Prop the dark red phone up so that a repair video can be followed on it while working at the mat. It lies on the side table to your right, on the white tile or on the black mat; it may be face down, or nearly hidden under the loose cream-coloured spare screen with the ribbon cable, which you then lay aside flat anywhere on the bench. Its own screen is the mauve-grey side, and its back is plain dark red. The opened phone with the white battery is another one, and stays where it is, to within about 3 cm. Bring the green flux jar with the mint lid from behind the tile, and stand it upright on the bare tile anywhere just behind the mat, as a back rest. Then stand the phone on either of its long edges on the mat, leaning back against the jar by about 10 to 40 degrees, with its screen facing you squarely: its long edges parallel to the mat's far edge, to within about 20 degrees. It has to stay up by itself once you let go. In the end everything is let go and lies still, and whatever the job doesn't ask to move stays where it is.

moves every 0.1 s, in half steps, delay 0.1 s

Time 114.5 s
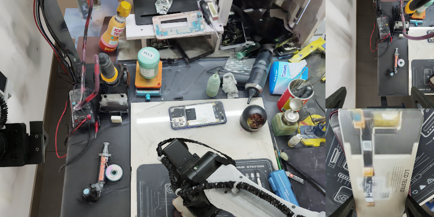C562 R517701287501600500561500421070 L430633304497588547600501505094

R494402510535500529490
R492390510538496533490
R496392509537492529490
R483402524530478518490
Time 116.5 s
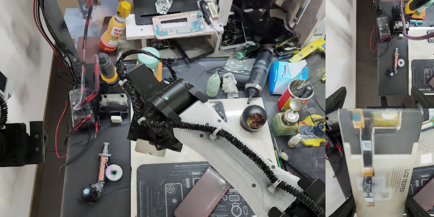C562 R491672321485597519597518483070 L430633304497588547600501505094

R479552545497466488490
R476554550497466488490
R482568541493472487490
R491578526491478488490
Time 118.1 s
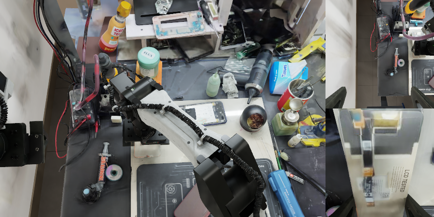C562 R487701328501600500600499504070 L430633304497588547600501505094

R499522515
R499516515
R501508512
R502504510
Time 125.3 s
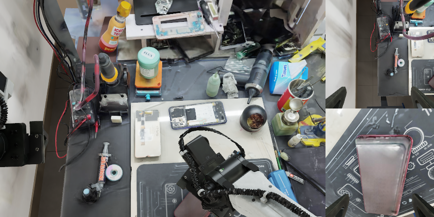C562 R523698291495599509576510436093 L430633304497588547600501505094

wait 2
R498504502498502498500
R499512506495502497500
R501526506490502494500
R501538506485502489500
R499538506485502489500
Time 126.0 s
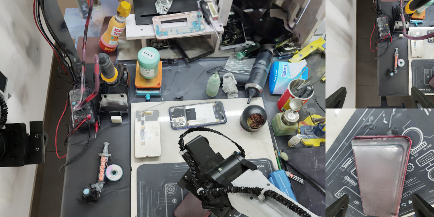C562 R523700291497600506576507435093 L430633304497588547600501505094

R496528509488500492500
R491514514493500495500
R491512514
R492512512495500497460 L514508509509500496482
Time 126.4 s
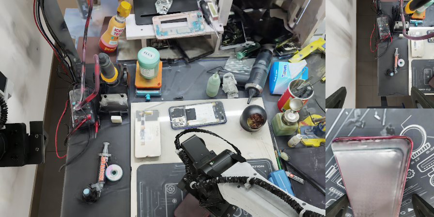C562 R524704290501600500576499435093 L430633304497588547600501505094

R492512512497500497460 L529516518517502494482
R499510504495500495460 L551526526530502487490
R497510507497500497460 L569522536545504482500
R497510507497500497460 L553502536541502483500
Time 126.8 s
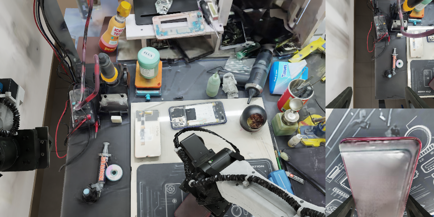C562 R524704291501600500576500435072 L434640304500587550600498503077

R496490509504500501460 L556496539545502480500
R494470511512500508490 L563498546550504475500
R494470511512500508490 L556504533539506479500
R492444512521500514490 L560498530540508475500
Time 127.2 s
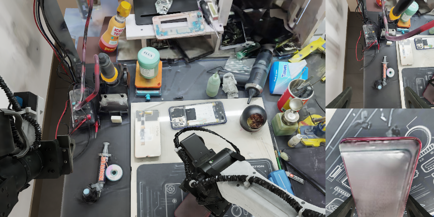C562 R523703291499600502576502435072 L443647306508578562599490501077

R496428509529498518490 L565492537545508472500
R497438507524498517490 L561498528538508475500
R493440516525494519490 L567498526537512472500
R491450523523488520490 L571492534540512467500
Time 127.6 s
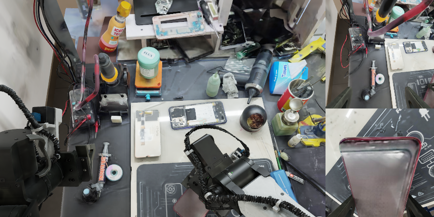C562 R522693293489598516574519436072 L451653308517568571598480496077

R492462518518486517490 L565492527534512470500
R482460532523478520490 L573492525532516469500
R475460546527470521490 L579484526535518464500
R475464546525470519490 L574486521532516467500
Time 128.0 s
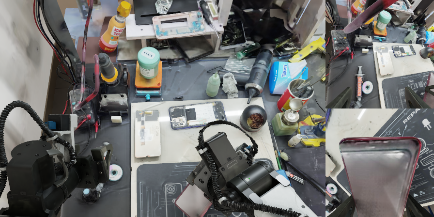C562 R523688296481595524574529440072 L460658310529559576594469488077

R473462553529466518490 L579486516527518465500
R470458560531464520490 L585478516529520463500
R470458560530466518490 L579478514525520466500
R471454566534464517490 L583488507519522465500
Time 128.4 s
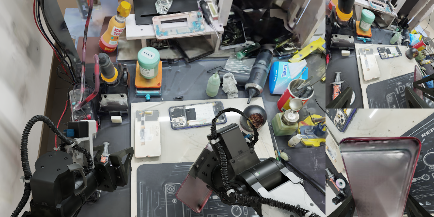C562 R522685301472592529578539451072 L472663311543548576587457477077

R471450572538462516490 L586488502517524464500
R472452571538464516490 L582486499517524466500
R473448575540462514490 L581488489515524464500
R473446575542464513490 L578482483515524464500
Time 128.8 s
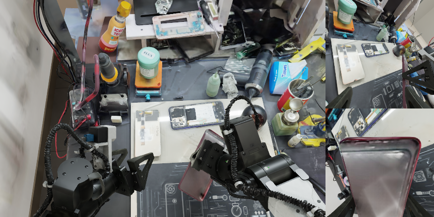C562 R522682308463586534580548465072 L483668310557541572578446468077

R475444575542466513490 L575480478513524466500
R475446563537472510490 L552474487513518475500
R476446558535474509490 L546470494510514479500
R475448555533476509490 L543474499509514484500
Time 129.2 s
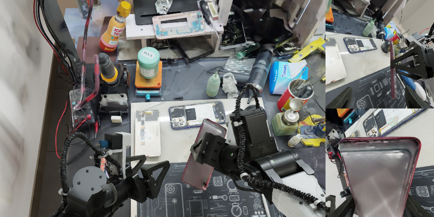C562 R522680313457581539582554479072 L493671307567533566568438462077

R479450556532478507490 L544484497505514487500
R481452553530480508490 L540484497503514487500
R480452551528482508490 L534478499506512489500
R480452549528484508490 L531476500508510488500
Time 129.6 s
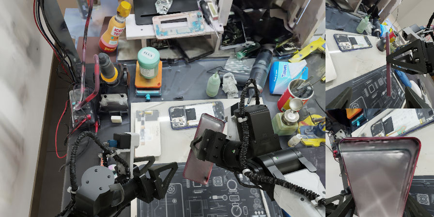C562 R522679316453578541582556487072 L497672306571532562565435460077

R480452547526484509490 L531474501508510490500
R482452547526484507490 L533474501508510490500
R482452547526486507490 L531474501508510490500
R481454543526486507490 L528470504508510490500
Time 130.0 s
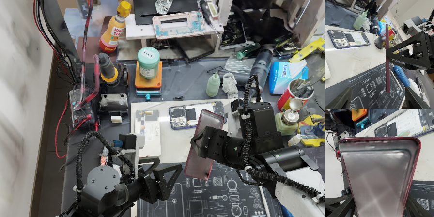C562 R522678318451576542582557492072 L500674306573533560563433460077

R480458539524488507490 L522464506510508490500
R481460537522490506490 L520462506510506490500
R483462534520490506490 L518460506512506489500
R483462534518492506490 L518462506512506491500
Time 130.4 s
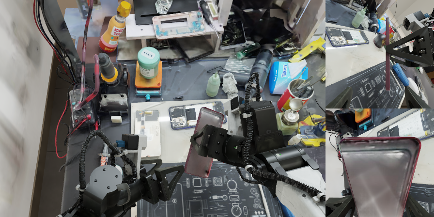C562 R522677319450575543582557495072 L501675306574533558562432460077

R483462534518492506490 L518462506510506492500
R483462534518492506490 L515464505510504492500
R483462534518492506490 L515464505510504492500
R483462534518492506490 L515464505510506492500
R483462534518492506490 L516464507510504492500
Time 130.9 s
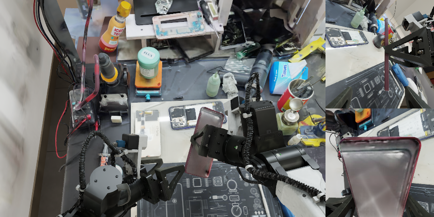C562 R522677319450575543582557495072 L501674306575532558561432459077

R484468530517492504490 L516464507511504494500
R490478519513494503490 L514464507511504494500
R494490510507496503490 L514464507511504494500
R497496505 L514466507511504494500
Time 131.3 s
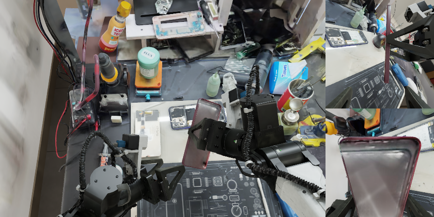C562 R520673323447571547581559502072 L502674306575532558561432459077

R497496505 L514464507511504494500
R498498502 L514466507511504494500
R498498502 L514464507511504494500
R498498502 L514466507511504494500
R498498502 L514466507511504494500
L514464507511504494500
R498498502 L514466507511504494500
L514466507511504494500
L514464507511504494500
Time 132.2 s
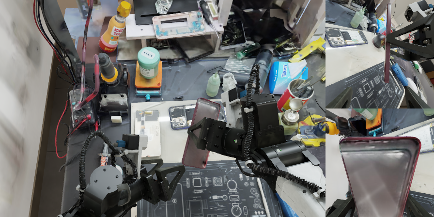C562 R520672323446570547580560503072 L502674306575532558561432459077

L514464507511504494500
L514466507511504494500
L514466507511504494500
L524462515511506494500
L533458521511508494500
L550456530513512495500
L561458534513514495500
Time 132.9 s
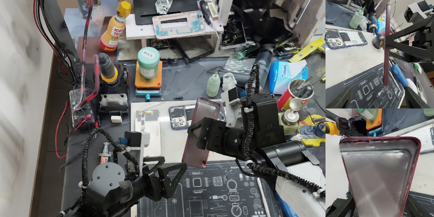C562 R520672323446570547580560503072 L503674307575532558561432459077

L567468537509514496500
L567474537509514496500
L558476530509512496500
L548476524509510496500
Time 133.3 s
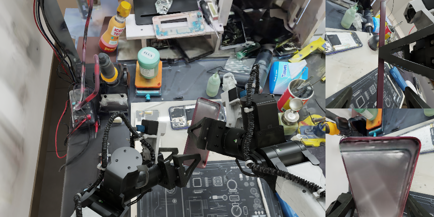C562 R520672323446570547580560503072 L512674313577534553559432457077

L534472515511508496474
L525470511513508495474
L518470506511506496486
L518472506511506496500
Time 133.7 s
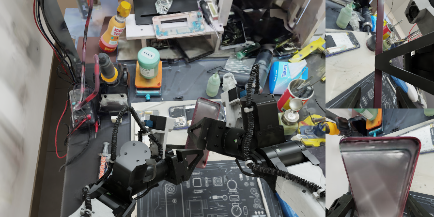C562 R520672323446570547580560503072 L515674314578534552559432456051

L518472506511506496500
L518472506511506496500
L518472506511506496460
L517472504511506496460
L517474504511506496469
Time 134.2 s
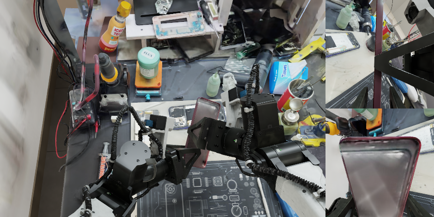C562 R519672323446570547580560503072 L515674314578534552559432456022

L517474504511506496488
L517472504511508496492
L517472504511508496492
L517472502511508496492
L517472504511508496492
L517472504511508496492
R500500500500500498523 L517472504511508496492
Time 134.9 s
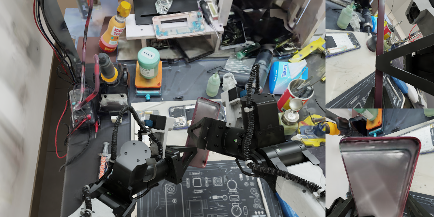C562 R519672323446570547580560503072 L515674315578534552559432457008

R500500500500500498523 L517472502511508496492
R500500500500500498520 L517472502511506496493
R502506498 L515472505511506496493
R503512493 L515470505511504494493
